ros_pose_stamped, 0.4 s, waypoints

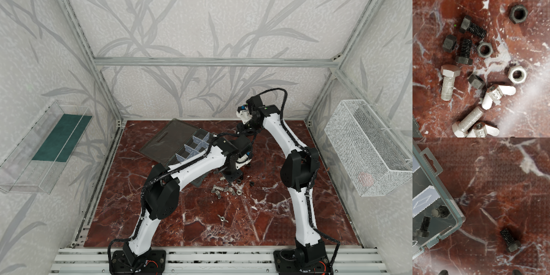R 524 -120 132, 33 29 -90, 37 -91 -16, 44. L 301 -50 119, 15 -17 -97, -83 -56 -3, 41. Camera -117 51 886, 63 0 -77, 0 -100 0
right_pose: {position: {x: 0.5242, y: -0.1195, z: 0.1320}, orientation: {x: -0.960, y: -0.169, z: -0.191, w: 0.118}}
right_gripper: {position: 0.0443}
left_pose: {position: {x: 0.3009, y: -0.0501, z: 0.1193}, orientation: {x: 0.877, y: -0.467, z: 0.108, w: 0.041}}
left_gripper: {position: 0.0407}

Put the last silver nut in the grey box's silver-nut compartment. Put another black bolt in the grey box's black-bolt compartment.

right_pose: {position: {x: 0.5288, y: -0.1566, z: 0.0717}, orientation: {x: -0.869, y: -0.447, z: -0.186, w: 0.096}}
right_gripper: {position: 0.0452}
left_pose: {position: {x: 0.2742, y: -0.0970, z: 0.0742}, orientation: {x: 0.790, y: -0.609, z: 0.059, w: 0.047}}
left_gripper: {position: 0.0411}
